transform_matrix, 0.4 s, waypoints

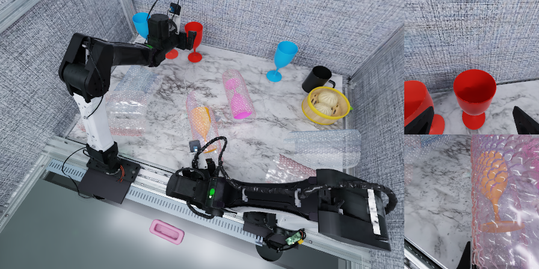R 103 3 93, 73 39 -57, 48 -88 2, 2. L 584 214 195, 96 -15 -25, -15 -99 0, 92. Camera -91 -80 710, 41 13 -90, 30 -95 0
right matrix: 0.489 0.479 0.729 0.103 0.283 -0.878 0.387 0.003 0.825 0.017 -0.565 0.093; gripper: 0.002
left matrix: 0.243 -0.150 0.958 0.584 -0.035 -0.989 -0.146 0.214 0.969 0.002 -0.246 0.195; gripper: 0.092

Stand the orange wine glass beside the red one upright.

right matrix: 0.483 0.463 0.743 0.096 0.268 -0.886 0.378 0.017 0.834 0.017 -0.552 0.154; gripper: 0.000
left matrix: 0.284 -0.158 0.946 0.575 -0.046 -0.987 -0.152 0.214 0.958 0.000 -0.288 0.186
